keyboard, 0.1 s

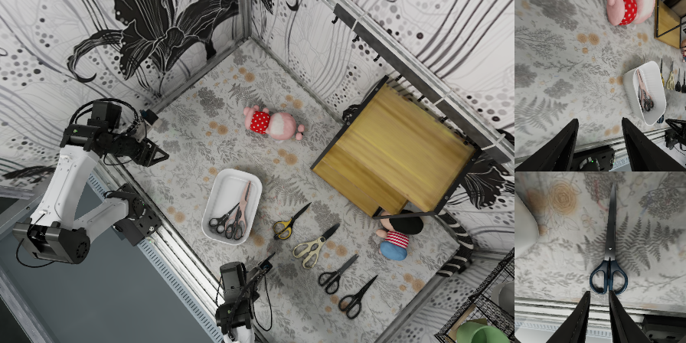R -47 943 -176, 3 99 13, 68 8 -73, 28. L -306 833 225, 55 83 7, 70 -42 -57, 58. Camera 997, 0 98 19, 100 0 0

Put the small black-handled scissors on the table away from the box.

R> r18 w3 k1 q1 x1
